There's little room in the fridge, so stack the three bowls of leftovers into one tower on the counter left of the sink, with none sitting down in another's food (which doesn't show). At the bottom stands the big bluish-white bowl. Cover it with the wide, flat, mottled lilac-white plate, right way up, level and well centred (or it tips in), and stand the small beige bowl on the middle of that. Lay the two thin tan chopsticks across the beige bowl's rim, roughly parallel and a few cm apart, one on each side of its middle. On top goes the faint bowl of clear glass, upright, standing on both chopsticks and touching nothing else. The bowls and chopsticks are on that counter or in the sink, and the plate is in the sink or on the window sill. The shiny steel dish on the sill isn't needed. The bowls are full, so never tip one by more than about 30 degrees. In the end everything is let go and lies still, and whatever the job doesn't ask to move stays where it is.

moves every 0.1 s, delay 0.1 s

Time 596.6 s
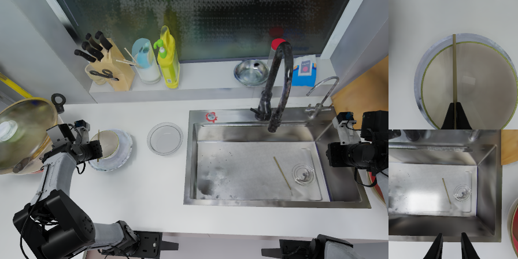C560 R589668317501591541600499498024 L382688340491586550598500518004

R495534519507495499500 L499505501500500500514
R495534520507495499500 L500505501500500500513
R496536520506495499500 L500491498500500500510
R495539520505495500500 L500476495
R495540520505496500500 L510466490
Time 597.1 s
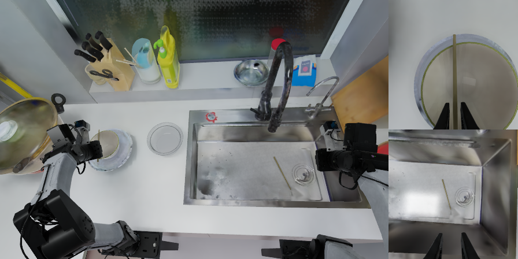C560 R588684320501590543600499501024 L382688340491586550598500518016

R495540519505496500500 L518458486
R495539520506496500500 L528462480
R495539520506495500500 L535470478
R495539520506495500500 L536479477498499498500
R494538520506495500500 L535486477497498498500
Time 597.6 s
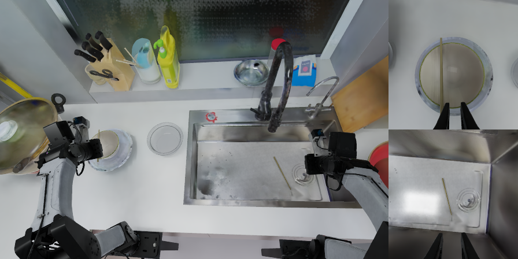C560 R586703324499591542600499504024 L390675336490584553599501516016

R494538520506495500500 L522494481496497498500
R494538520506495500500 L511500486496496498500
R494539519506495500500 L502504490496496498500
R494539519506495500500 L500503493497496498500
R494539519506495500500 L500502494498497499500
